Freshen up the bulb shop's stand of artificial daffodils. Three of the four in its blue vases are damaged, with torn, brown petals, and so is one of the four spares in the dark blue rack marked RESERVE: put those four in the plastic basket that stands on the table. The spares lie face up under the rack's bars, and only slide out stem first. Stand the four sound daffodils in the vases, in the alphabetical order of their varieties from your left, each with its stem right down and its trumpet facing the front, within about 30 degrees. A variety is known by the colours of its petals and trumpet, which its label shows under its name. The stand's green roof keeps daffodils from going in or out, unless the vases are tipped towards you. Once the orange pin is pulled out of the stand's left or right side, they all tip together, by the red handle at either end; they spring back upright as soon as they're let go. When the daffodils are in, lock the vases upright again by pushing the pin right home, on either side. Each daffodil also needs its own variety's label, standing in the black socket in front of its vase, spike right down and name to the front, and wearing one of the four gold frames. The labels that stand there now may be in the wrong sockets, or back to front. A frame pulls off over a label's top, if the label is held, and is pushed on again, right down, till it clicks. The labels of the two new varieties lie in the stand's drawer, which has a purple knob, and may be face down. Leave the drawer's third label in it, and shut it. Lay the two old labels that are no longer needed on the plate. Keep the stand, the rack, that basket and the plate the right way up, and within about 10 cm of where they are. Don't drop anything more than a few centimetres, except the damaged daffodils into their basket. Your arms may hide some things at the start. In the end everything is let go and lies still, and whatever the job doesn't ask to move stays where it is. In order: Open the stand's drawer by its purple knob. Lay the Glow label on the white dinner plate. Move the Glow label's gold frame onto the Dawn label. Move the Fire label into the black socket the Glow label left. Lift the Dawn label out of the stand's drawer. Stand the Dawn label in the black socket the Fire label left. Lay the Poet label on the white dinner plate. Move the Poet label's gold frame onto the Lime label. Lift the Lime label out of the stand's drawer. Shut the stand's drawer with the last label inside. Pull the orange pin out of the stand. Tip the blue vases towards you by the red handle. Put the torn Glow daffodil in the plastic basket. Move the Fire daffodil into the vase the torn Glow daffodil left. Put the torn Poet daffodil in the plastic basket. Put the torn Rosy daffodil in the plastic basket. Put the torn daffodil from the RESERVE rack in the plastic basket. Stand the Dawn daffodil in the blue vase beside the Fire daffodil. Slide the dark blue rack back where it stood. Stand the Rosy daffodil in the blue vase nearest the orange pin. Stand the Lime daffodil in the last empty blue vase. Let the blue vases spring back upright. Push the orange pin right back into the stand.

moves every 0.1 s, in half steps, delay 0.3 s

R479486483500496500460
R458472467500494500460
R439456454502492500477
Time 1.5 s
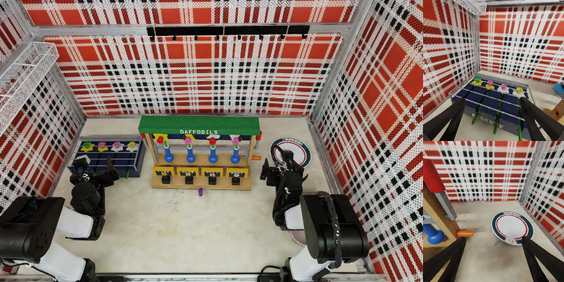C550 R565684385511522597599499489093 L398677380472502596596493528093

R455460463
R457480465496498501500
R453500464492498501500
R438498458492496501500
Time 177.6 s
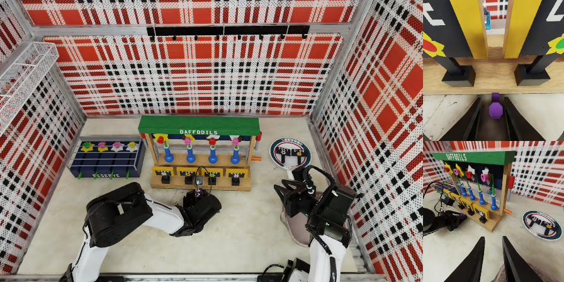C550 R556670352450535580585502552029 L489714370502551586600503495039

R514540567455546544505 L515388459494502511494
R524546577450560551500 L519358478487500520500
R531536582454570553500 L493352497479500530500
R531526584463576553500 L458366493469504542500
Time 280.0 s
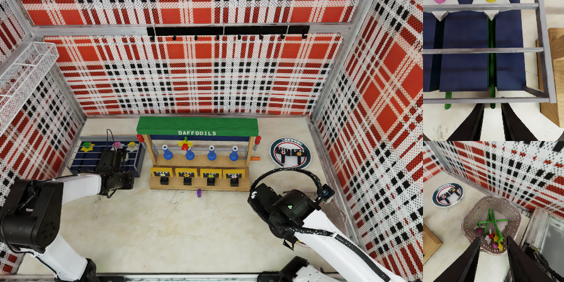C550 R574668326564566539553499415043 L417712381500585552600501498029

L502484522508498499500
L501486518508498499500
L501486518506498499500
L500488514506498499500
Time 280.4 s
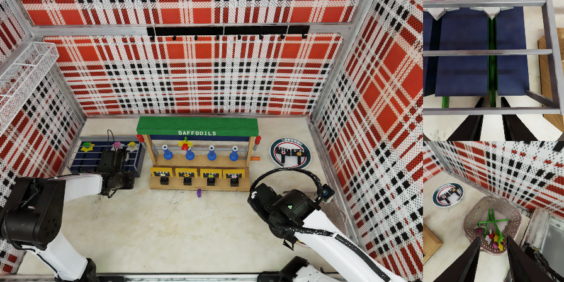C550 R574668326564566540553499415043 L417712382500585553600501498029

L500490510
L501496504
hold
hold
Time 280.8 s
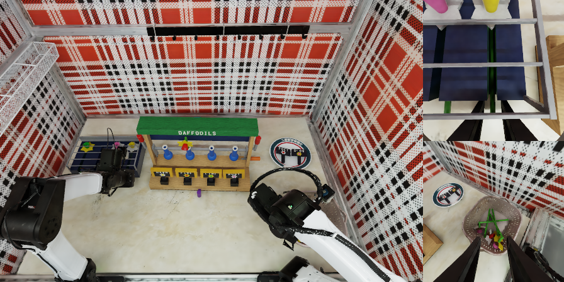C550 R574668326564566540553499415043 L417710384500583556600501498029

L500498500500500500471
L500498500500500500471
L500500500500500500489
L500500500500500500494
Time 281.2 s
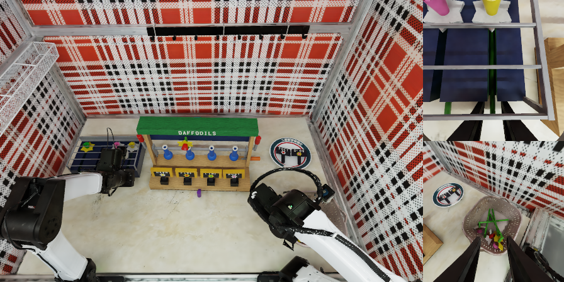C550 R574668326564566540553499415043 L417710384500583556600500499009

L500500500500500500494
L500500500500500500494
L501498484
L504498467
L504498442
L501498423
L500498409
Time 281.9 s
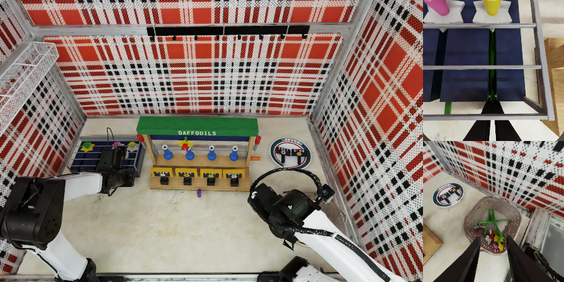C550 R574668326564566540553499415043 L417710384500583556600500499007

L502498404
L501500400
L501502398
L501504427
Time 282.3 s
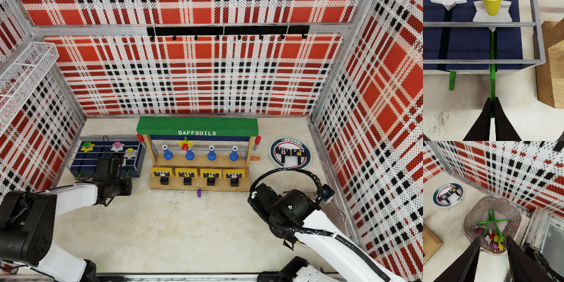C550 R574668326564566540553499415043 L417709372501583556600500499007

L501506433
L501506437
L500508431
L500512443494502501494
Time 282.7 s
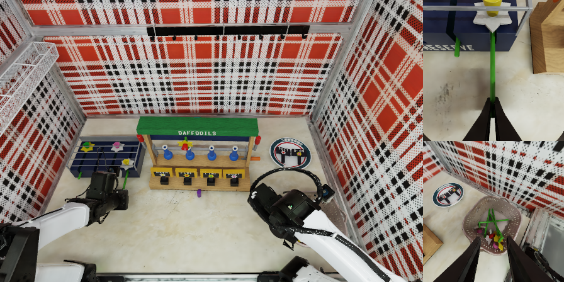C550 R574668326564566540553499415043 L417708360500582557600500500007

L499526437488502502494
L499530437484502503494
L499530433484504503494
L499532435484504503494
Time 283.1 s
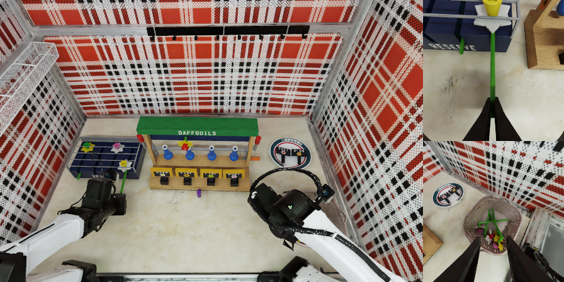C550 R574668326564566540553499415043 L417705356500579561600499500007

L502532439484504503494
L502532443484504503494
L502532443484504501494
L502532443484504501494
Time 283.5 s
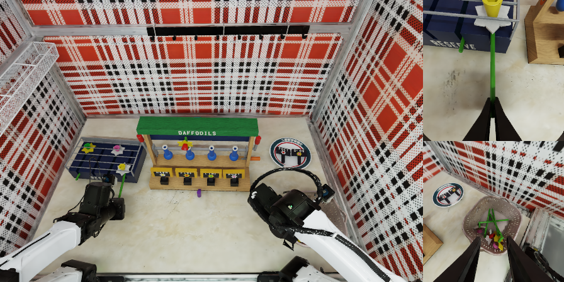C550 R574668326564566540553499415043 L416705352500579562600500501007

L503534447484506501494
L504534453484506501494
L505534459484506501494
L505534461484506501494
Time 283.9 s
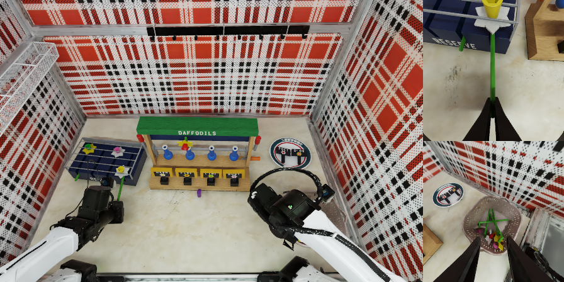C550 R574668326564566540553499415043 L416705349499578562600500502007

L505534461484506501494
L505534461484506501494
L504534463484506501494
L504530467484506501494
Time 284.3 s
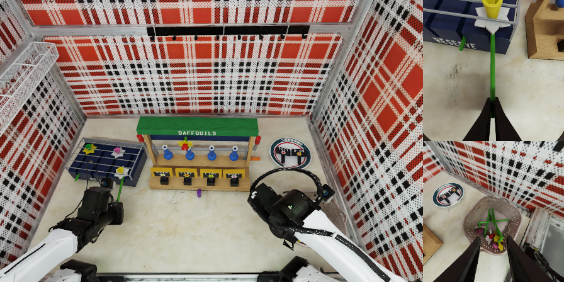C550 R574668326564566540553499415043 L416705349499578562600500502007

L505530469484506501494
L505530469484506501494
R462504517506498523500 L500482465494524503494
R424508531510496547500 L497434460503544506494
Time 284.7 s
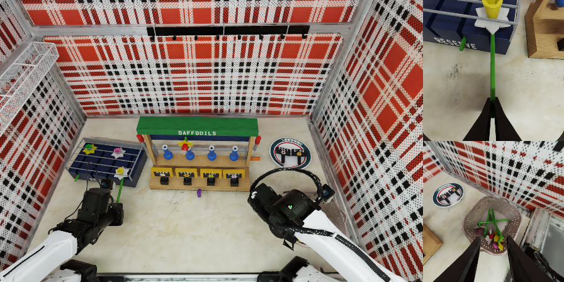C550 R574668326564566540553499415043 L416705348499578563600500502007

R390506544514494567500 L518400473516566507494
R368504545515490577500 L545372502532580509494
R355496543512488581500 L580354541548592510494
R347488543511484585500 L608342560565600509494
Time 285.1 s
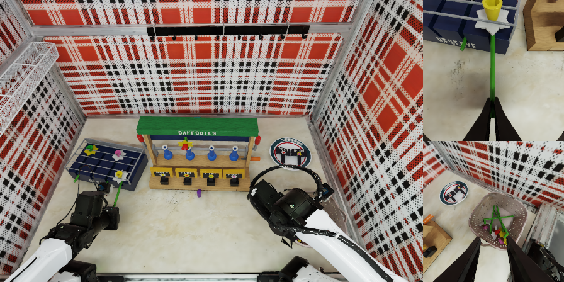C550 R567667329552573544553512416043 L413702341503580560600502493007

R344472537510482583500 L627326577578604507494
R339460534508478584500 L638312584590606505494
R338444526508474582500 L649298588600604501494
R341434522508472580500 L663284587609608495494
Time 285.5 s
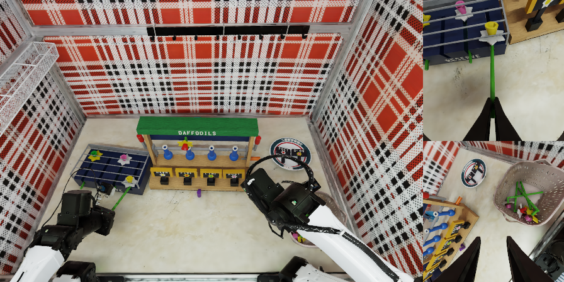C550 R545664336515584552550539422043 L419693341516579560590513459007

R344424511507468576500 L684264588621616493494
R349414506507466574500 L703240584634626491493
R353400497507464574500 L712220575644632487492
R358392490508462572500 L718202564651634484492
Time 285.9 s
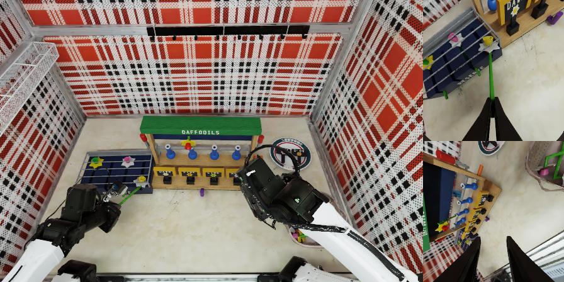C550 R527657339482582554543556429043 L424690345521577561578524443009

R365382481508458570500 L721184547657636483491
R372376474508456570500 L726178526659640480491
R380368466510454567500 L695216503634620475492
R387362457509452565500 L660250486606598467493
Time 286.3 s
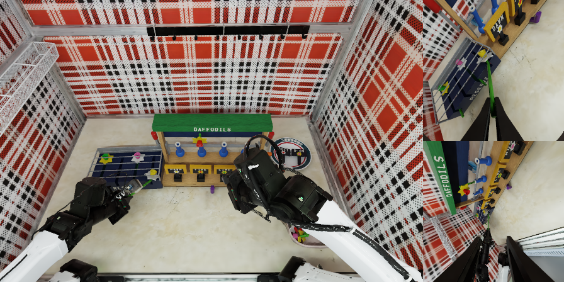C550 R509643338449569551534571438043 L436680354534563570552549430009

R415394466509464549500 L622272479589576464493
R443428477506476533500 L600282483581564462493
R465462488504486522500 L591286486576556460493
R474472492503490516500 L585288487574552461493
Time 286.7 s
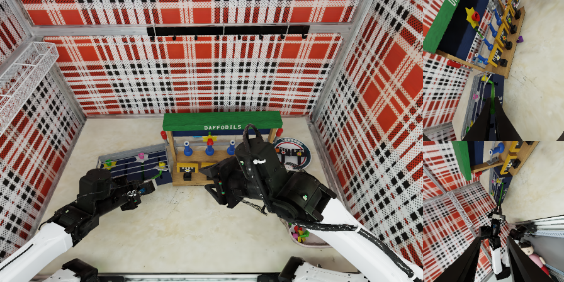C550 R495627333424550541524580446043 L450672356554550568528565429008

R479476494502492514500 L583288488572550459493
R481480495502492512500 L583288488572550459494
R483484497504494510500 L581288488572548459494
R487490498503496506500 L581288490572548459494
